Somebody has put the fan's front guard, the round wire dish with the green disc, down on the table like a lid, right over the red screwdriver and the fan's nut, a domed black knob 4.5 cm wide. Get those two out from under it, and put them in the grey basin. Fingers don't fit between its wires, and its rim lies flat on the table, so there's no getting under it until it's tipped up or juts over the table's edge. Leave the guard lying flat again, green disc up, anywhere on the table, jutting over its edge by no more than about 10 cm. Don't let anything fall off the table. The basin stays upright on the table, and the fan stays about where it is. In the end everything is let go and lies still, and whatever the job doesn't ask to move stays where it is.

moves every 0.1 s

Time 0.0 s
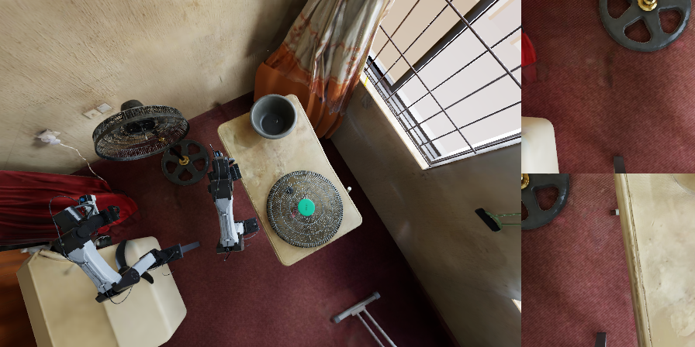C579 R460748302486589543595500531092 L328746255483589542593500537092

R514502502500507500500
R529505504500513500500
R553509507499525500500
R570510509500533500500
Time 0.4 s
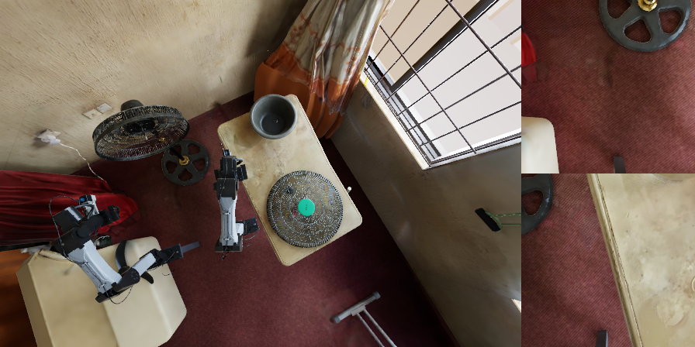C579 R470750304493590543599501515092 L328746255483589542593500537092

R581511511500538500500
R585514511499541500500
R587518508498542500500
R587519504498543501500
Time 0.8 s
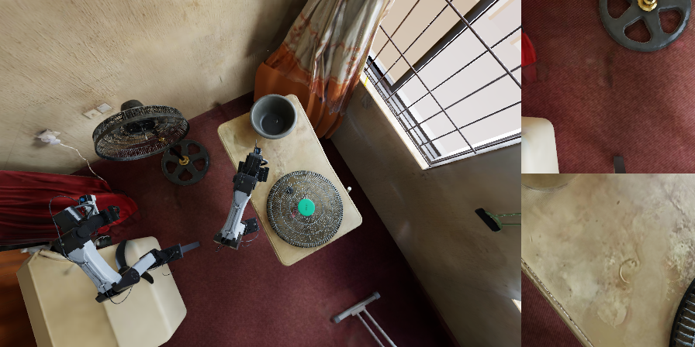C579 R499754307512590542596501471092 L328746255483589542593500537092

R586518496498544501500
R585517491499545500500
R585513483500544499500
R586510476502543497500
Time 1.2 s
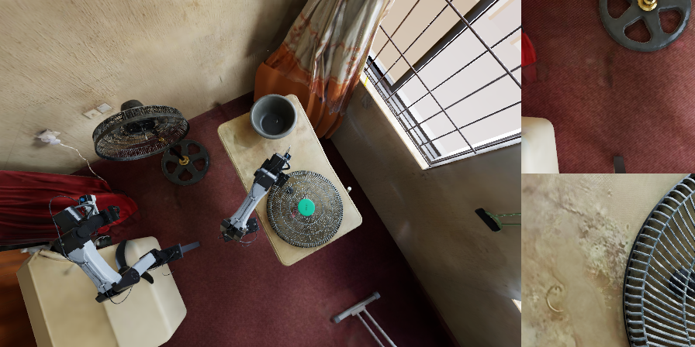C579 R522762305525592530577501436092 L328746255483589542593500537092

R585509467502541496500
R581510461502539496500
R577512454501538496500
R574512450501536496500
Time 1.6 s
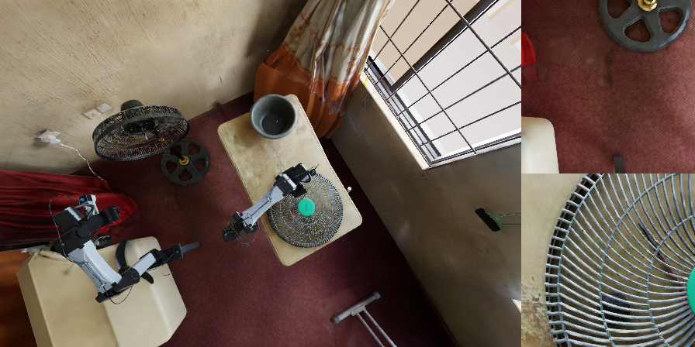C579 R549769292536592517543500410092 L328746255483589542593500537092

R572512446501536496500
R571512444501535496500
R569513442501536496500
R567514439500536496500
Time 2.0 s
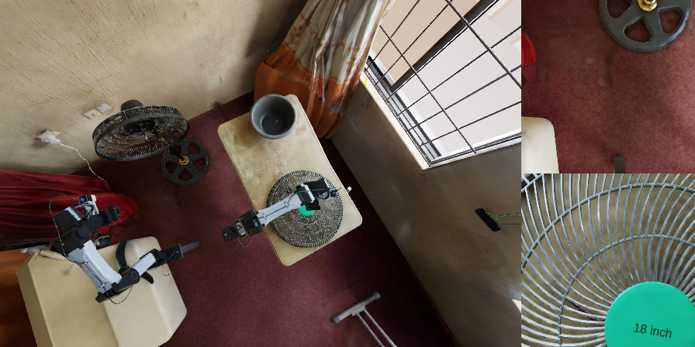C579 R571776274540592502507499400092 L328746255483589542593500537092

R562516437500536496500
R559518434500536495500
R552519431499534494500
R547520429498533493500
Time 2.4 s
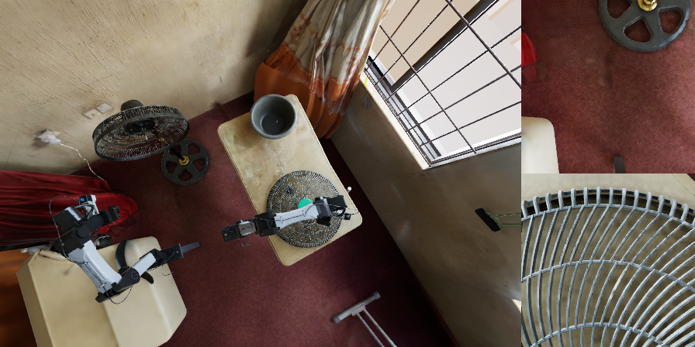C579 R591786250538591485467499406092 L328746255483589542593500537092

R539522427497532493500
R535523425496531493500
R530523425496531494500
R529523426496530494500
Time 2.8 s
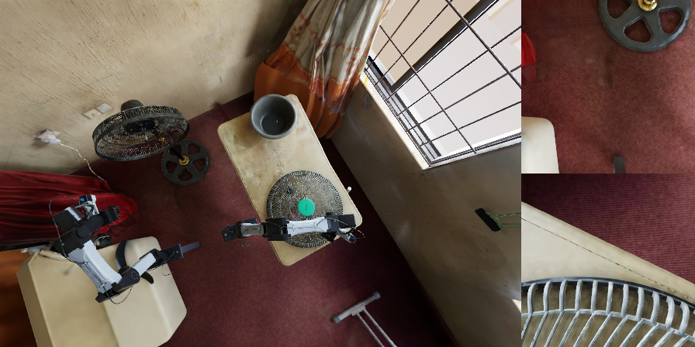C579 R601796227534589471439498421092 L328746255483589542593500537092

R524517440497525494500
R520512452497520495500
R514502472497513495500
R509497485497508496500
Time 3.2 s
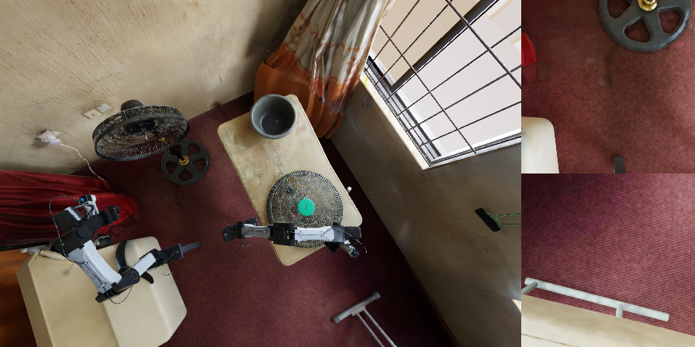C579 R606802214531588464426499433092 L328746255483589542593500537092

R504495492498505497500
R504496493498503498500
R503497493498503498500
R504496493498503498500
R503497493498503498500
R503497494498502498500
R503497493498502498500
R503497494498502499500
R503497493498502499500
R504496493498502498500
R503497493498502498500
R503497493498502499500
R502510494501502501500
R502524494504502503500
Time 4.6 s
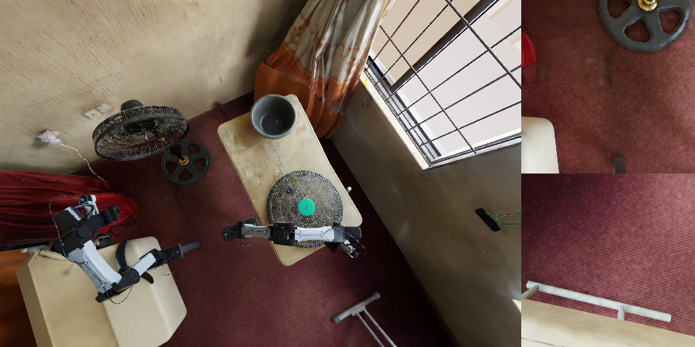C579 R606801214531588464425499434092 L328746255483589542593500537092

R501533494505502505500
R501536494506502505500
R502529496504502502500
R502523499503502500500
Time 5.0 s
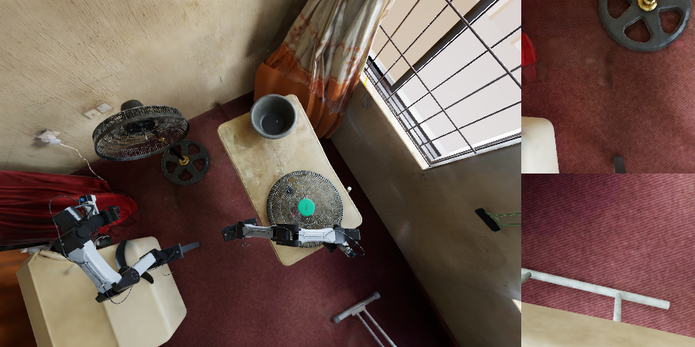C579 R606812214526591468424498435092 L328746255483589542593500537092

R494516506504502502500 L512507504500502495500
R485514512506502505500 L524514509499503491500
R484509518507501506500 L545526516499506483500
R483504521507501506500 L559532521500507477500
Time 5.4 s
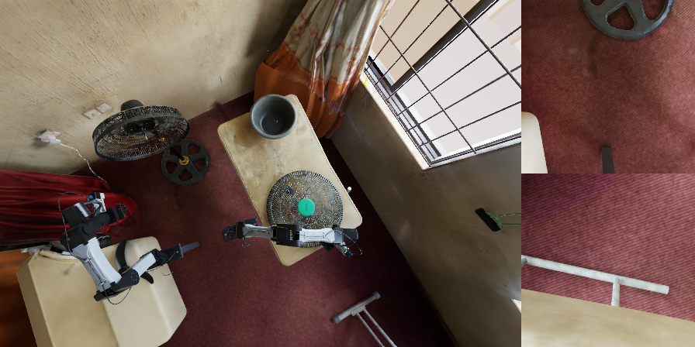C579 R602816215521594472423497436092 L334751257490591540594495533092

R486498529507499503500 L568536524500507472500
R486497538507495503500 L573535524500506470500
R484496547507492504500 L575535524500506468500
R484497552508490505500 L576535523499506467500
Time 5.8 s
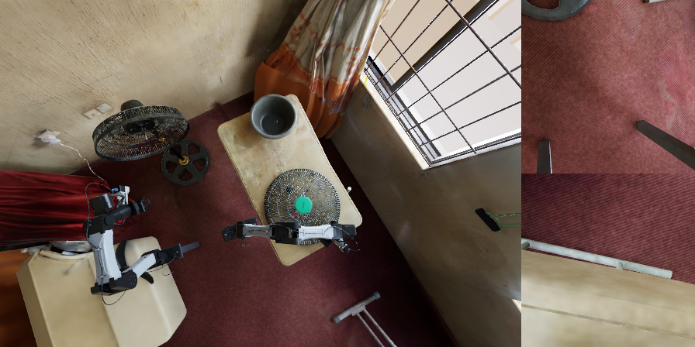C579 R599816223518595476425498434092 L358766267522590539592468522092

R482497554508489505500 L577536522497506466500
R480497555508489505500 L578537521495507466500
R476496557507489505500 L578537519494507466500
R474496558507489505500 L578536517493508466500
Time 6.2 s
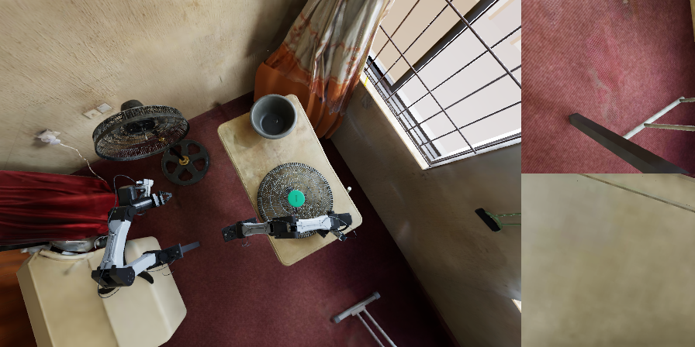C579 R594817238515597482432497427092 L381779277550579536581442513092

R472495557507489504500 L577535514491508465500
R471494555507490504500 L577535512490509465500
R469494553506491503500 L574534509489510465500
R469493551506492503500 L572532506488511465500
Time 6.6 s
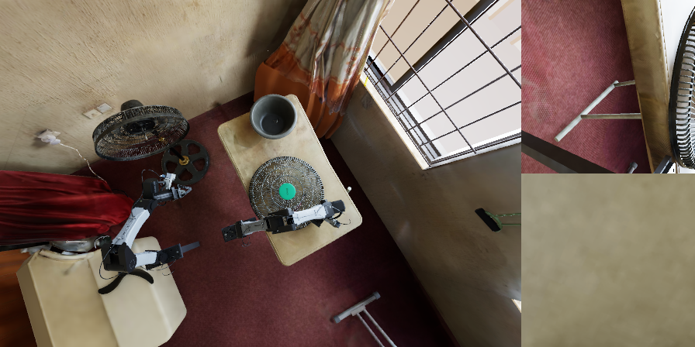C579 R585817253512598487441497419092 L404793287576558530559420505092

R466494550506492503500 L566529502488509469500
R465494547505493503500 L562527499487508473500
R462494545505493503500 L558526497488505477500
R461493543505494502500 L555528497488504480500
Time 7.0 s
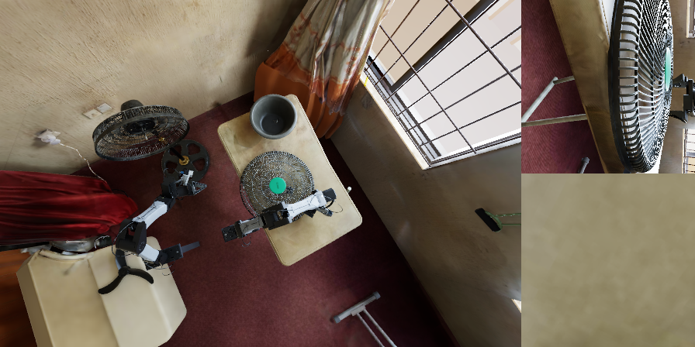C579 R575818265509599489448496415092 L422800292590536526538408497092

R462493539505495501500 L553531496487503482500
R464493535505497501500 L552533498487502483500
R467493531504498501500 L544529499487501486500
R469493528504499500500 L537522504488500488500
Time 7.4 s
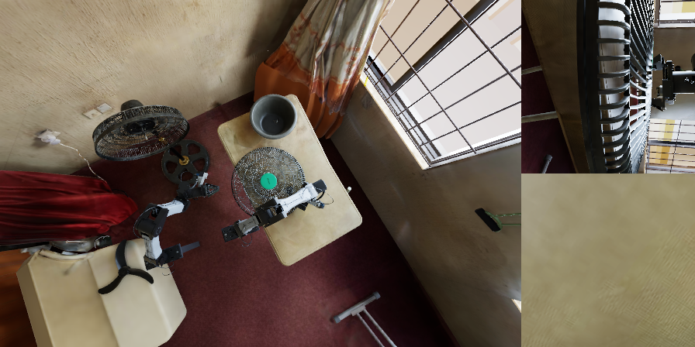C579 R563817275507599491453495412092 L441811291596518520518402500092

R479493520504500499500 L522507509493498492500
R488493513504500499500 L511500509495498496500
R495494508504501499500 L504497507497498498500
R497494507504501499500 L503495507
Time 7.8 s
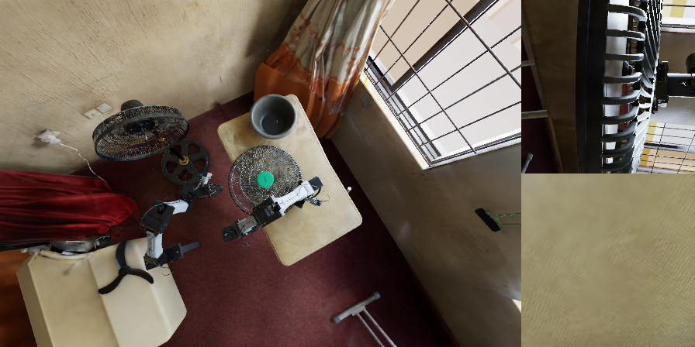C579 R559817278507599492454496411092 L445813291597515520514401506092

R497494507503501499500 L503496506
R496494507503501500500 L503496505
R497494507503501500500 L503496505
R497494507503501499500 L503496505
R497494507503501499500 L503496505
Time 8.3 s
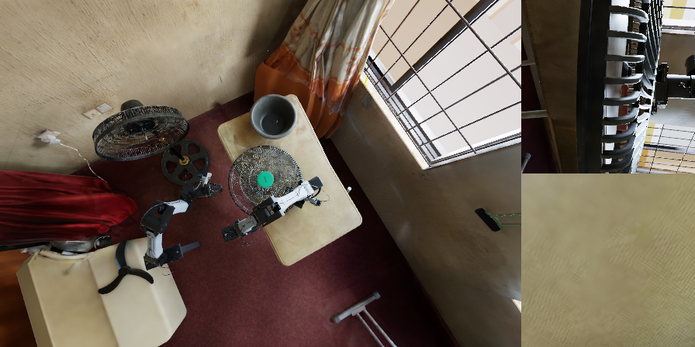C579 R559817278507599492454496411092 L445813291597515520514401508092

R497494507503501499500 L503496505
R497494507503501499500 L503497504
R497494507503501499500 L502499502
R497494507503500499500
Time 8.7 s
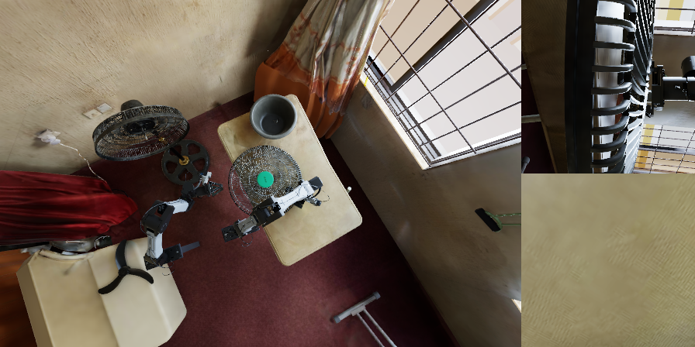C579 R559817278507599492454496411092 L445812293597514521513401506092

R497494507503500499500
R497494507503500499500
R497494507503500500500
R497494507503500500500
R497494507503500499500
R502483504503500499500 L514505500501502494500
R507472501503500500500 L527508500503504489500
R518455494503500498500 L536515499498504491500
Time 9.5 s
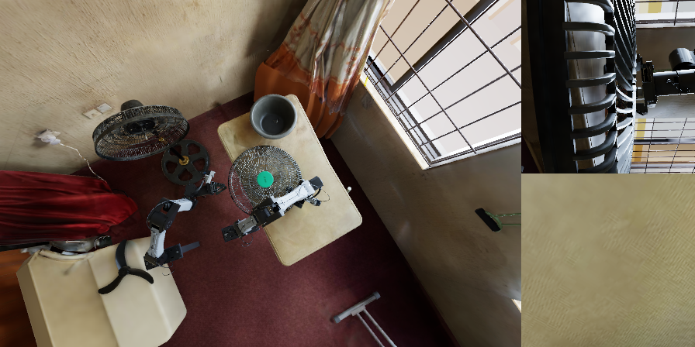C579 R558814278504600492454495411092 L451813293598505518505400498092

R530443488504499496500 L538515499494502495500
R535441466503493492492 L535504505496500497500
R535445449502486491492 L532497509498498498500
R529448437499480491488 L518498508498498499500
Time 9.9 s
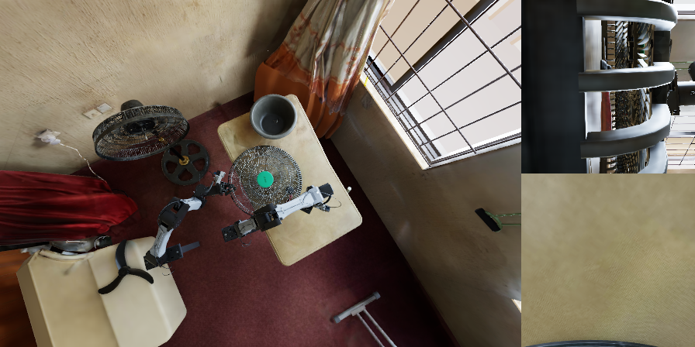C579 R567800267507600495457499410083 L464814293599501515501400501092

R528446434499477490492 L506502506498497500500
R523449431498476490490 L499505504497498501460
R519453428498476490493 L498505504498498501460
R511462425498482492500 L498504503498499501460
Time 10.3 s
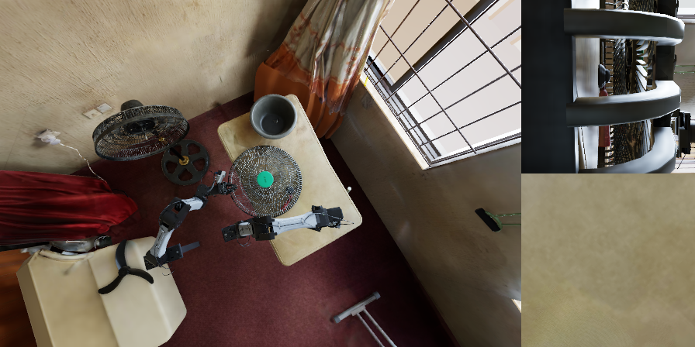C579 R573788243515599496473500404071 L465814294599501516500400501047

R505469423498487493500 L498504503498499501460
R500476428498491494500 L498504502498499501460
R496480432499493494500 L496511500496499503465
R496484448499494495500 L496512499496499503466
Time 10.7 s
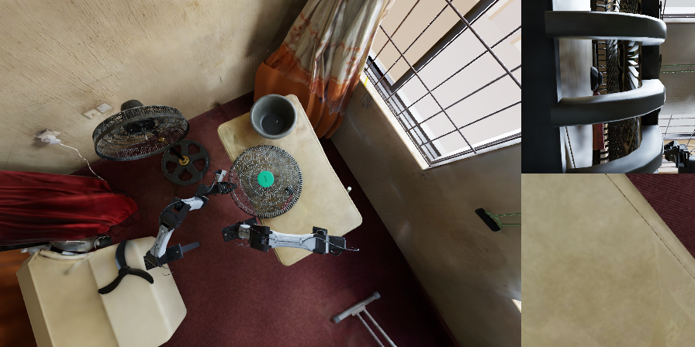C579 R573784221518598495476499403071 L466812295599498516498400500035

R496486460499495495500 L496511499496499503466
R499489480499495496500 L496512499496499503490
R501489491500496496500 L496512499496499503490
R502490497500497496500 L496512499496499503490
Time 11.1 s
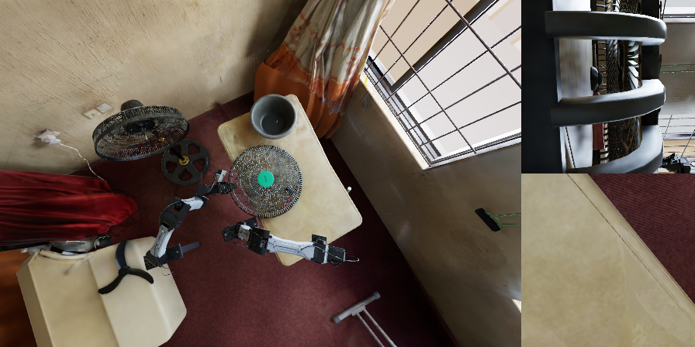C579 R572783212518598495478499402071 L466812295599498516498400500035

R502490497500498496500 L496512499496499503490
R502490496499499496500 L496512499496499503490
R502490495499499496500 L496511499497499503490
R501490495499499496500 L496510499497499503490
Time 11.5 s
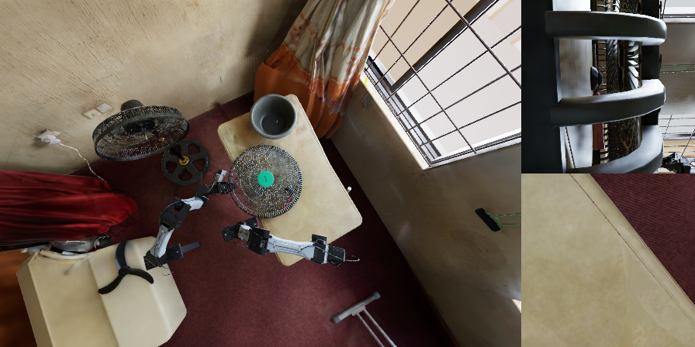C579 R572783212519598496480500402071 L466812295599498516498400500035

R501490495499499497500 L496510499497499503490
R501490496499500497500 L496510499497499503490
R501490496499500497500 L496510499497499503490
R501490495499500497500 L497510499497499503490
R501490496499500497500 L497510499497499503490
R501490496499500497500 L497509498497499502490
R501490496499500497500 L497509499497499502490
R501490496499500497500 L497510499497499503490
R501490495499500497500 L497510499497499503490
R501490496499500497500 L497496500498500501490
R501491496 L498482501498500499490
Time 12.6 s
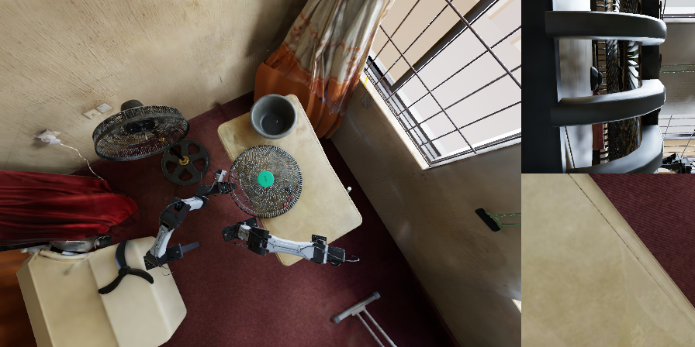C579 R572782212520598496480500402071 L466812295599498516498400500035

R501492496 L500459500498500496490
R501493496 L502437500499501493490
R501493497 L507421495500498490490
R501493497 L511417489501495489470
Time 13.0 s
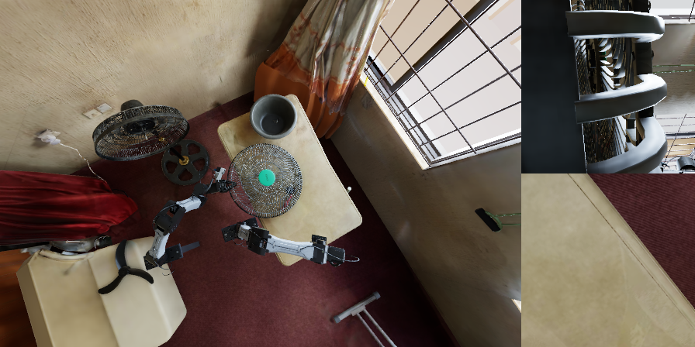C579 R572782212520598496480500402071 L466798295598494517494400499027

R501493497 L518422483501493489474
R501493497 L523415480503492486476
R501493497 L529400481507492484476
R501494497 L531392483508491484476
